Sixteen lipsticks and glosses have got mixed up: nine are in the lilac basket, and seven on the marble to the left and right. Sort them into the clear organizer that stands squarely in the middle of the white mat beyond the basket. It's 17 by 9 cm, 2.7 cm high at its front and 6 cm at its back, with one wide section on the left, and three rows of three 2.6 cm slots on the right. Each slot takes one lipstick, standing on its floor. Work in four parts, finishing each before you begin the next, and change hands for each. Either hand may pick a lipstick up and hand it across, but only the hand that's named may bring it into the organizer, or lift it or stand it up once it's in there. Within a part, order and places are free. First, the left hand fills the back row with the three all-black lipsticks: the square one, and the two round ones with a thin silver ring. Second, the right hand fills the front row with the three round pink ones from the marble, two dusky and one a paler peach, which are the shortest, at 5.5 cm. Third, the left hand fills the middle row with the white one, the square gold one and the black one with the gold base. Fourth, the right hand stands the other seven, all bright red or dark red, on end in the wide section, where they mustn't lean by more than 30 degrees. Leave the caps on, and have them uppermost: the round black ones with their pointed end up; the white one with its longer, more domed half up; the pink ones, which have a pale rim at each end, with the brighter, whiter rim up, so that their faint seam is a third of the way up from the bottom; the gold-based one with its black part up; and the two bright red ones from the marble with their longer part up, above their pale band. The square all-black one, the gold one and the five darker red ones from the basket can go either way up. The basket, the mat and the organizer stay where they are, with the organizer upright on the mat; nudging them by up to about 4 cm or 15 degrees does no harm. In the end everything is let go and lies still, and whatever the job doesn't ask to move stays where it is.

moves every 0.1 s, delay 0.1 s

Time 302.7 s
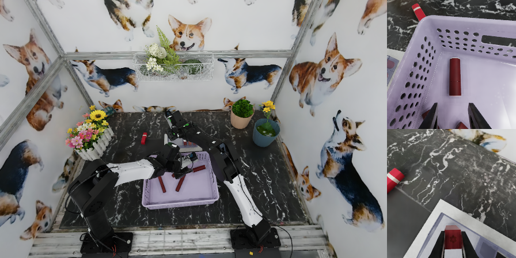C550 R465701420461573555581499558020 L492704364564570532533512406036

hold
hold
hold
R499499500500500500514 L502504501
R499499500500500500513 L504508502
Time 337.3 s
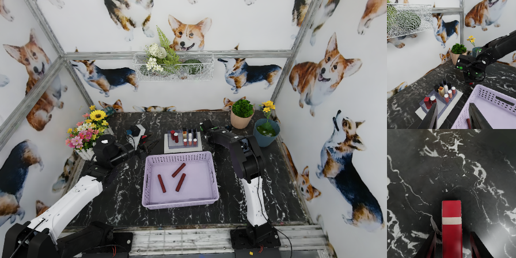C550 R536717404534586537574499433032 L457645369575511566565506424038

R499499499500500500490
R499499500500500501490
R499499500500500501491
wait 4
R498496498 L504502502496501499507
R496492497 L509504504493502497507
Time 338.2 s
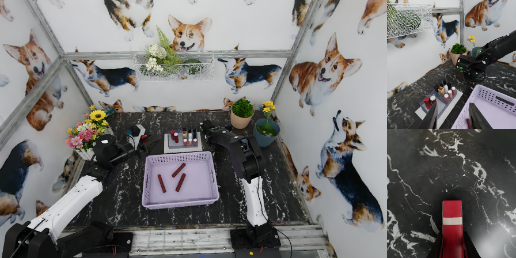C550 R536717404534586537575499433023 L457646369575511565565506424039

R494484495 L513507507487503496500
R493475494 L516508509483504494500
R491469493500497501490 L519508509479505493500
R488463495501495502490 L522511508476507492500
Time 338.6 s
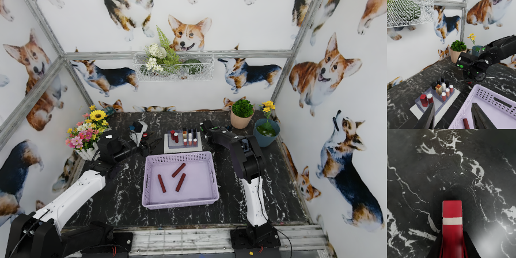C550 R536716403534587535575498433023 L459648373575516564565496424044

R485460498502492503490 L524513507474507491500
R484460498502490504490 L524514506473507491500
R483462497502489504490 L524514505473508491500
R482464496502488504490 L524513505473508491500
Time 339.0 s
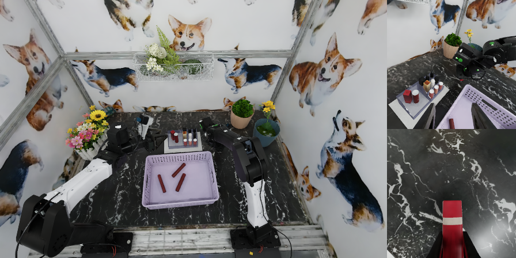C550 R533709401529589536578500438023 L464652378579524557561474426044

R481464496501487504490 L524514505473508491500
R481465496501487504490 L525514504472508491500
R481465496501487504490 L525514503472508491500
R480465496502487504490 L525513503472508491500
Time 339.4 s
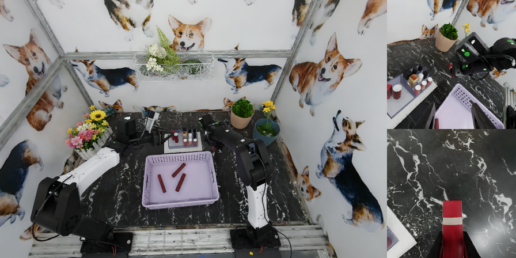C550 R530704399522590537584501446023 L469656382583529548556454431044

R479465496502487504490 L524513502472508491500
R479464496502487504490 L524513502472508491500
R479465496502487504490 L524513502472508490500
R479465495502487504490 L525513502472508490500
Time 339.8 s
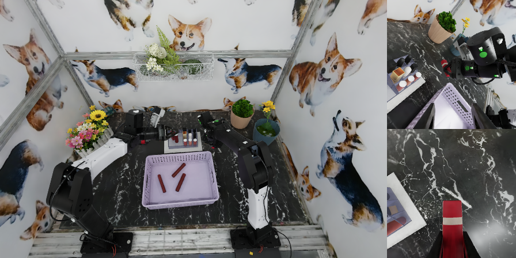C550 R524697397514592537590504456023 L476660388588533535548432445044

R478466494502487504490 L525513502472508491500
R478465494502487505490 L525512502471508491500
R478465494502488505490 L525511502471508491500
R478465494502488505490 L524511501471508491500
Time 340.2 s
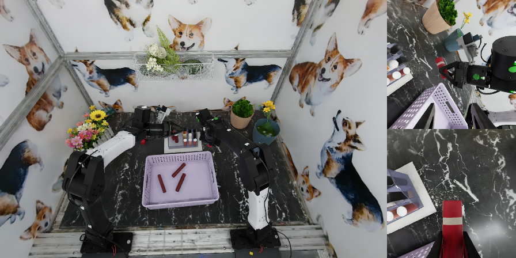C550 R519692395506593537594507467023 L482665392592532523539417461044

R478466493502487505490 L524512501471509491500
R477466492502487505490 L524513500471509491500
R479467492502487505490 L523512500471509491500
R480467493502489505490 L521511498473508492500
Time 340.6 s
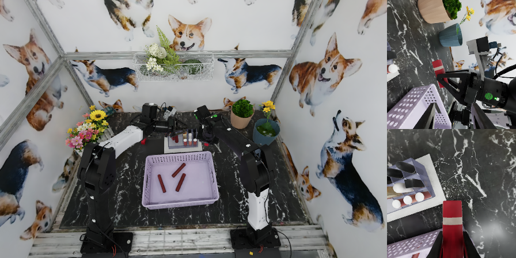C550 R513686393498593535597511477023 L488669397595529512530407481044

R483470494502490504490 L518507497477507493500
R486472495503492503490 L515505496481507494500
R488476495503493503490 L514503496484506494500
R489478495502493503490 L513503497486506494500
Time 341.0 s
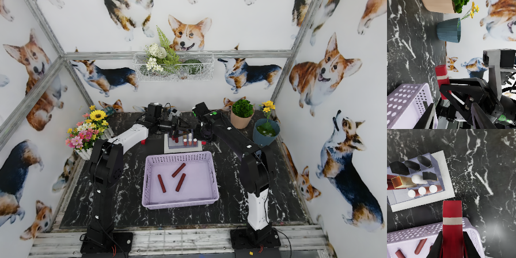C550 R509682392493594534598513484023 L492672399597524503524403500044

R490478497503494503490 L512504496488506495500
R489476498504494503490 L512503497489506495500
R489477498504494503490 L512503497489506496500
R490478497503495503490 L511503496490506496500
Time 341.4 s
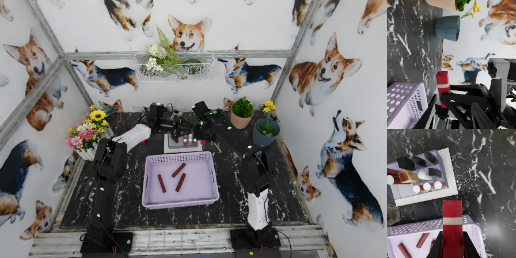C550 R508680391490594533598515488023 L494673400598521499521403509044

R492480498503496502490 L509502495493505497500
R494483499503497502490 L507502493495504498500
R494485499504497501490 L506501493496504498500
R494487500504498501490 L506501493497504498500
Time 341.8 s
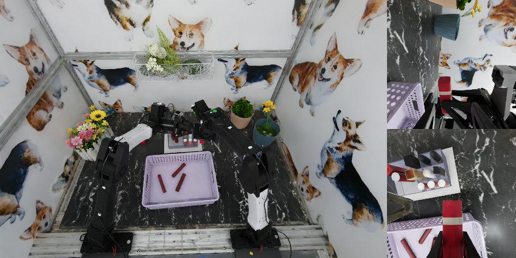C550 R507678391488594532598516490023 L495673401598519498519403514044

R495487500504498501490 L506502493497504498500
R496486501504498501490 L505503494498504499500
R498488502503499501490 L503504496498503499500
R500490502 L501502499
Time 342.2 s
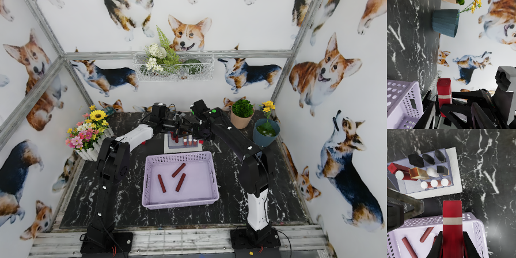C550 R505676390487593533598516492023 L497673399598517494518403515044

R501495500
R501500499
R501503499
R501503500
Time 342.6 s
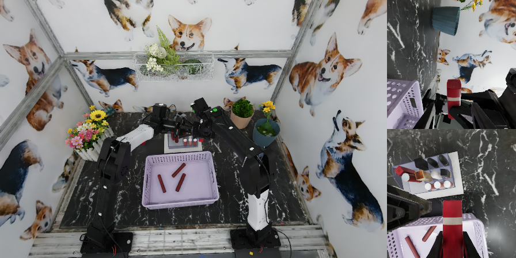C550 R505674391486593535598517493023 L497673399598517493518403516044

R501503500
R501503500
R501503500
R501503500
R501503500
R501503500
R501503500
R500503500
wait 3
L503501500
L506502500
L510502500
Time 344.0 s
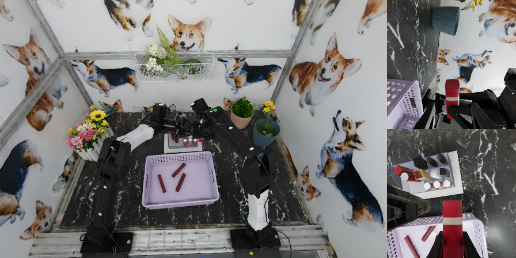C550 R505674391486593535598517493023 L497673399598517493518403516044

L515503499
L518502499
L517501500
L512500503
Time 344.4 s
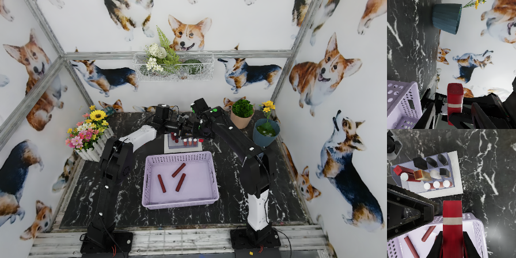C550 R505674391487593535598517493023 L501675397598517491518403518044

L510499504503498500500
L509500504502498500500
L508500503502498500500
L509500502
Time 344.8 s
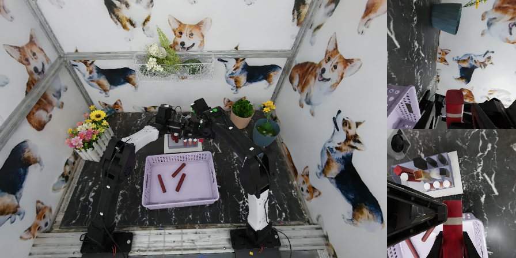C550 R505674391487593535598517493023 L504675398598517491518403518044

L509500503
L508500503
L508500503
L506500503
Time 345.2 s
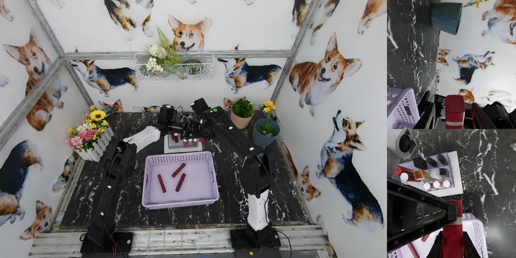C550 R505674391487593535598517493023 L506675397598517491518403518044

L505499503
L504499503
L503499502
L503499502
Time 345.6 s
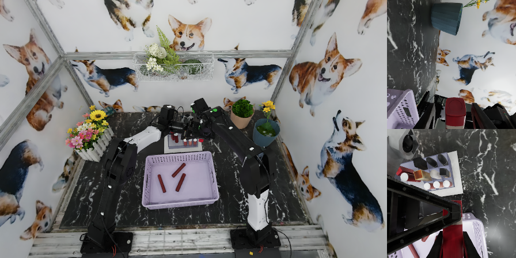C550 R505674391487593535598517493023 L506675398598517491518403518044

L503499502
L502500501
hold
hold
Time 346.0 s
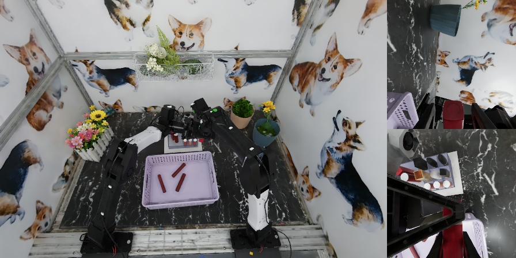C550 R505674391486593535598517493023 L507675398598517493518403516044

hold
L499501500500500500468
L499501500500500500468
L499501500499500501483
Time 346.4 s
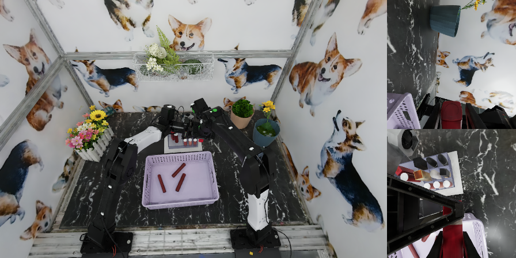C550 R505675391487593535598517493023 L507675398598517493518403516026

L499499499500501500491
L499499499500500500491
L499499499500500500491
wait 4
R500500499500500501517
R500500499500500501517
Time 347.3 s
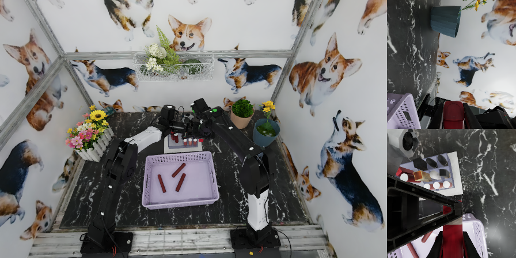C550 R505675391487593535598517493024 L507675398598517493518403516022

R500499499500500501512
R500496501
R499496501
R500496501
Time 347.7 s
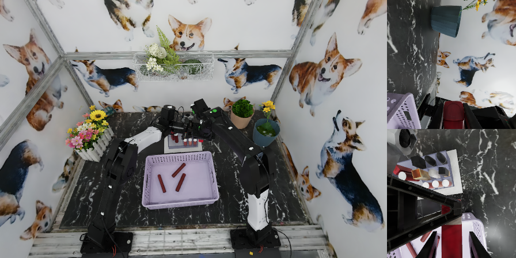C550 R505676390487593534598517493038 L507676398598517493518403516022

R500496501 L500498499
R500496501 L500498500
R501493500 L500497500
R502490500 L500497500
R504482499 L500497500
R505475498 L500497500
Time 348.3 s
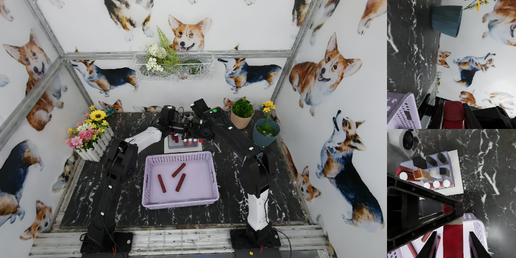C550 R505675391486593534598517493038 L507676398598518493518403517022

R504470494505500501506 L500497500
R503470490508499501506 L500497500
R500471486514499502500 L494495499498498500490
R496469485520499504500 L488493499495495501490
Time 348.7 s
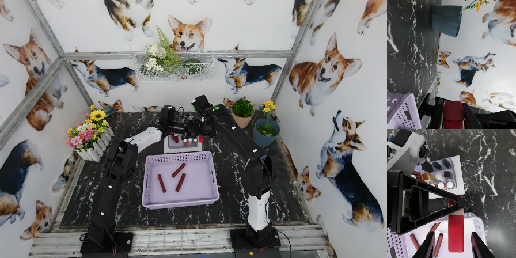C550 R505668390484591539598520494044 L507676398598518493518403517022

R489470487525499505500 L482490496492492501490
R485470492528500507500 L478484495490489501490
R483473496529501508500 L473479497489485502490
R482474498529502508500 L470478499487483502490
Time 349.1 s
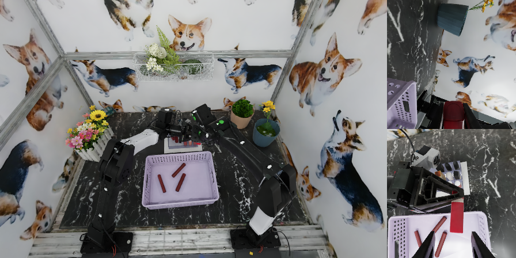C550 R502663381478581554597524503044 L503676394598520496520406528022

R481474498530502509500 L470480499486482502490
R481473498531503510500 L470483499485482502490
R482474497531503510500 L470487499483482503490
R482472496531503511500 L470488498483482503490
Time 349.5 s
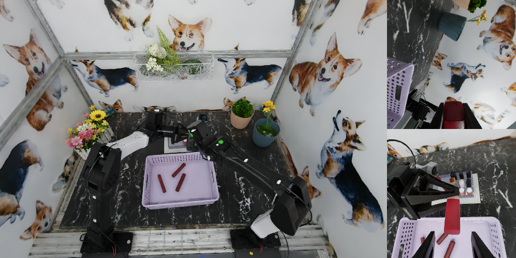C550 R496661376472566570595528512044 L494670390597522508517411542022

R482471497530504512500 L470490497482482503490
R485470498529504511500 L472493497483483503490
R489470500525504510500 L477497499485486503490
R493471501522504509500 L480500500486488503490
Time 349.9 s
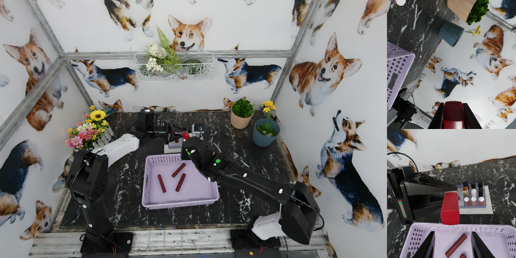C550 R489660371466546582593531521044 L486665388595526519512418556022

R495472501519504508500 L483503500487489503490
R496475499517503507500 L484504499488490502490
R497477498514503506500 L486503499490491502490
R500480499511503504500 L489503501492493501490
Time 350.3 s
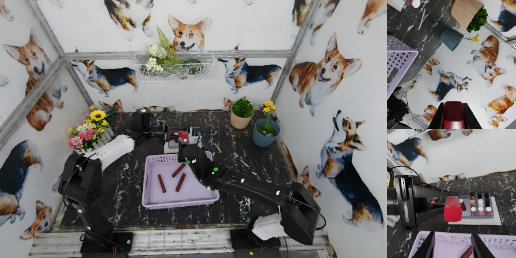C550 R486657370464532588591533525044 L482664387592530524508423564022

R501481499511503504500 L489502502493494501490
R501483498510503504500 L488502501492493502490
R500486497510502503500 L487501500492493502490
R500486498509502503500 L489501500493494501490
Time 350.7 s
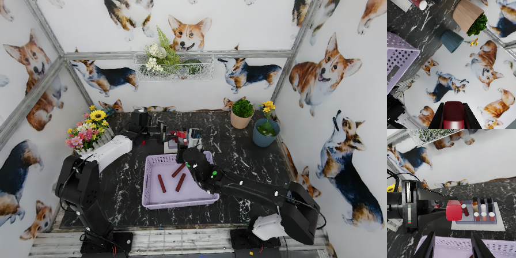C550 R485655369464524590590533527044 L479663386591532526506427568022

R502487499507502503500 L492502500495495501490
R503489500505502502500 L494505501495496501490
R503491500504502502500 L495506502496497501490
R503492500503502501500 L495504502497497501490
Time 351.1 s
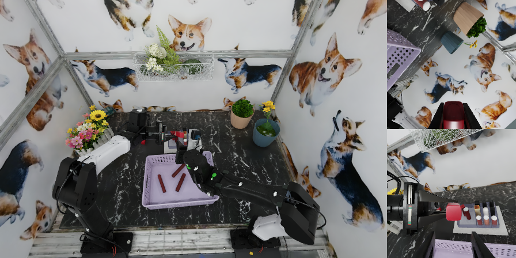C550 R484653369464520591590534528044 L478663386590533527505428570022

R503493500503502501500 L496503503497497501490
R503494500503502501500 L496503502497497500490
R503495500 L497501502
R502497500 L499501501
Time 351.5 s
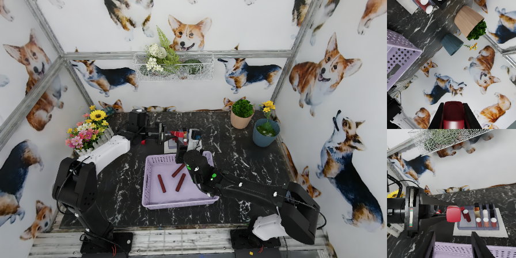C550 R485652369465518592590534528044 L477664386590534528504430571022

R501498500
hold
hold
hold
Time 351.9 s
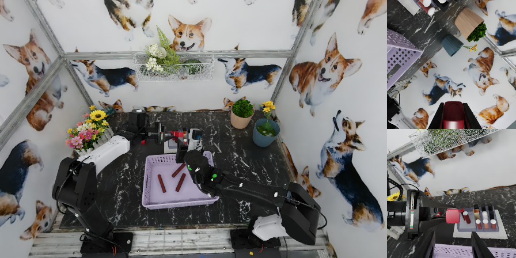C550 R485651369465516592590534528044 L477664386589535529503431572022

hold
hold
hold
hold
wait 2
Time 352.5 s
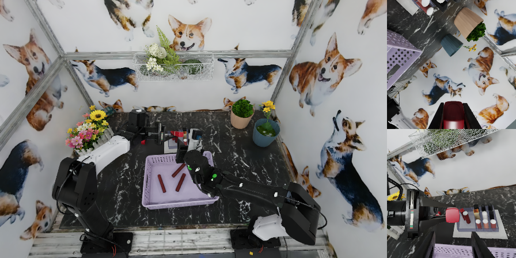C550 R485651369465516592590534528044 L477664386589534529503431572022

R499502503
R498502507499499499500
R497504512
R494505515
R492505518
R490502518
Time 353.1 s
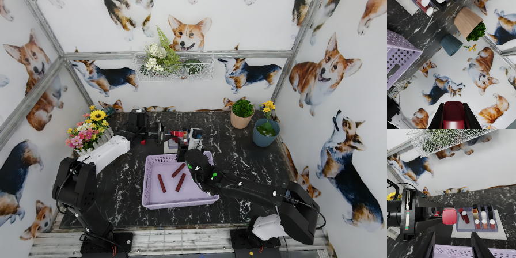C550 R485653371466518592590533527044 L477664386589534529503430572022

R490497514500498501500
R491495513
R491496512
R492497512
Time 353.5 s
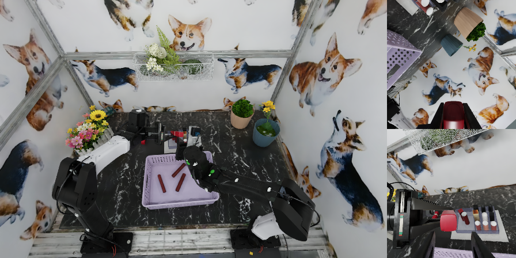C550 R484654374465519592590533527044 L477664386589534529503430572022

R492498512
R492497511500499500500
R492497511
R493497510
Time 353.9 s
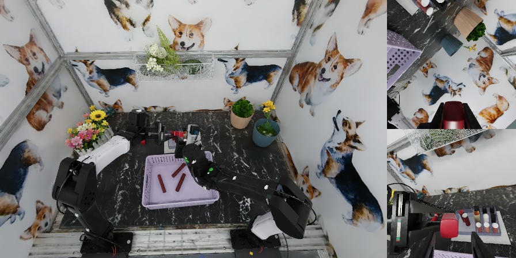C550 R483654376465519592590533528044 L477664386589534529503430572022

R494499509
R495499509
R495499508
R495499507
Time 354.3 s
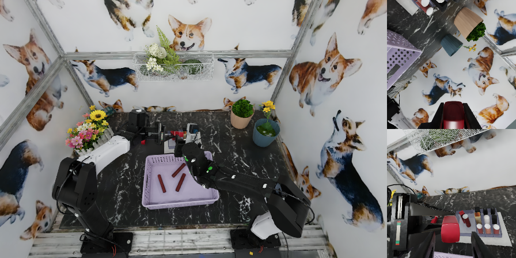C550 R483654377465519592590533528044 L477664386589534529503430572022

R495499506
R495498506
R495498506
R496499505
R498499503
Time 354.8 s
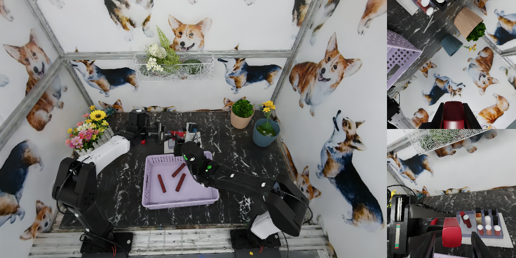C550 R482654378465519592590533528044 L477664386589534529503430572022

R499499501
hold
hold
hold
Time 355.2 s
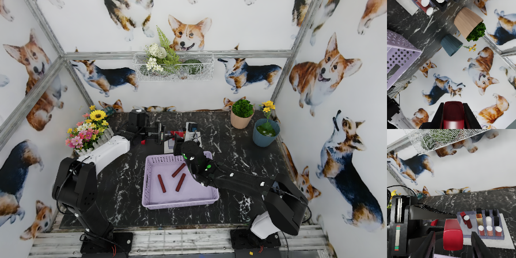C550 R481654378464519591590533528044 L477664386589534529503430572022

hold
R500500500500500500469
R500500500500500500469
R500500500500500500483
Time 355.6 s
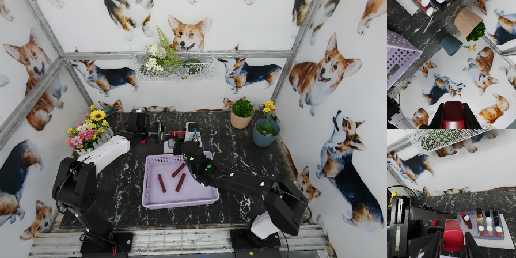C550 R481654378464519591590533528026 L477664386589534529503430572022

R500500500499500500491
R500500500500500500491
R500500500500500500491
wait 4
L499500500500500500518
L500500500500500500518
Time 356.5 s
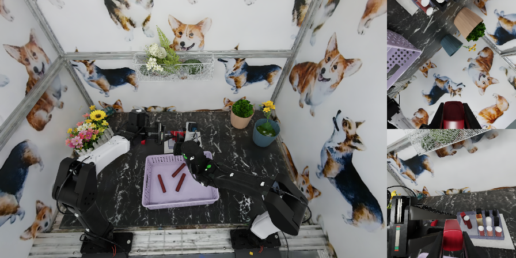C550 R481654378464519592590533528023 L477664386589534529503431572024

L500500500500500500513
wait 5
L498499498500501501500
L496497496
L489495494
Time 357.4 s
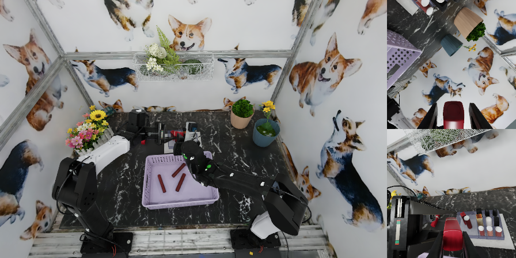C550 R481654378464519591590533528022 L477664386589534529503431572038

L483493493
L473497496502503505522
L467503498503505510522
R496501505498499498490 L465512503505509516512
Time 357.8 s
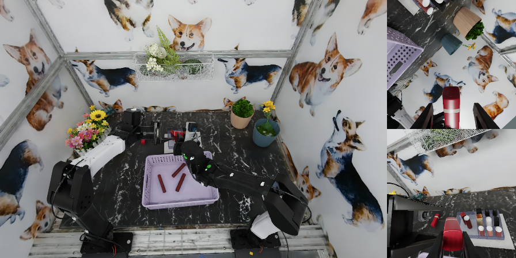C550 R481654378464519591590533528022 L471661385589535529505430571054

R492501510497499497490 L467516507507512519500
R487503516494499493490 L469527509506514522500
R485509519492498490490 L470540507503515525500
R484514521489497487490 L469544507503514526500
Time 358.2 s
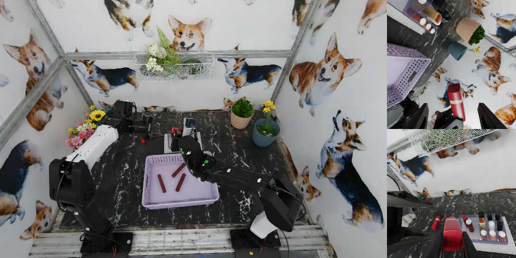C550 R478651383465520591590532528022 L461660389585546527522424561060

R485519521488497485490 L468543508504514527500
R486523521486497484490 L468542509505514527500
R488525519486497484490 L467542511505513527500
R491528517485497484490 L468543512504513527500
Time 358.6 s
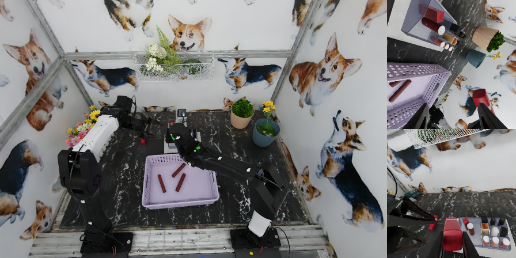C550 R472652392466531589593526527022 L454668394575563522546427551060

R494529516484496483490 L468543513504513528500
R496530515484496484490 L468542515505513528500
R498531513483496484490 L468542515505513528500
R501533510483497484490 L467542516505513528500
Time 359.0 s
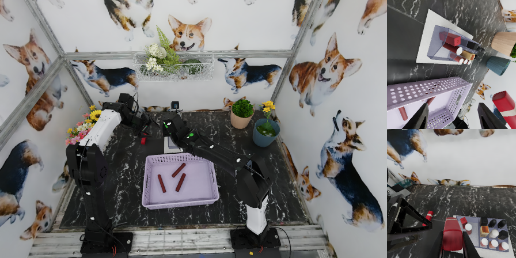C550 R469656400468545584595518526022 L447676399561577520567437538060

R503534508482497485490 L467542517505513528500
R506535506482497485490 L467542518505512528500
R508535505481497485490 L467542518505512528500
R511536503481497486490 L467541519505512528500
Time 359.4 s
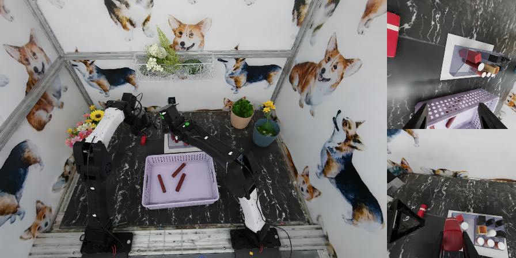C550 R468661406472558577596512526022 L439684405544587522584452525060

R512537500481497486490 L468540520506513528500
R515537496481497486490 L470538521506513527500
R514535494482498487490 L472535521506512525500
R513531492484498489490 L476530519505510521500
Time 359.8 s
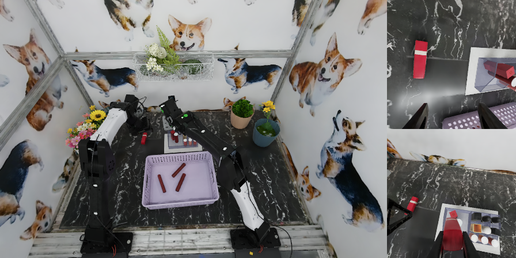C550 R470667410477570568596507526022 L431693410525594524595471513060

R513528490485498490490 L478526517504508519500
R513526490487498491490 L481523514503507516500
R512523491488498493490 L484523512502506514500
R511521491489499493490 L486523510501505513500
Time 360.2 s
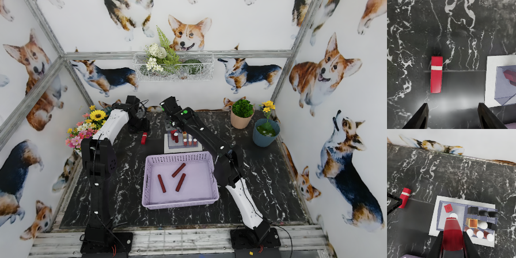C550 R472671410480577561596504526022 L427696414515595528598483505060

R508518492491499494490 L489523506500504511500
R507517492492499495490 L490524504499504510500
R508518491492499494490 L490525503498504510500
R508518492492499495490 L490524504498504510500
